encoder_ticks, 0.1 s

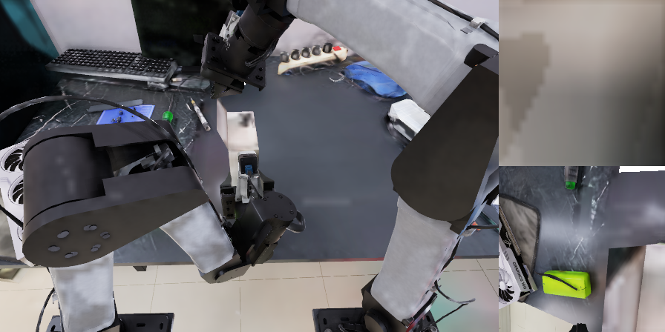R joints 33 103 110 -67 -16 35, 339 46 259, 24 48 -84, 10 -88 -47, 0. L joints -64 110 30 56 -67 -23, 287 -6 83, 98 8 -16, 9 -100 0, 58. Camera -80 -1 554, 64 -3 -77, -3 -100 1
2425,3225,3298,1283,1869,2446,0,1322,3294,2384,2681,1284,1787,58

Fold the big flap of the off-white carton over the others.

2508,3288,3384,1260,2039,2514,0,1323,3301,2381,2679,1297,1789,47
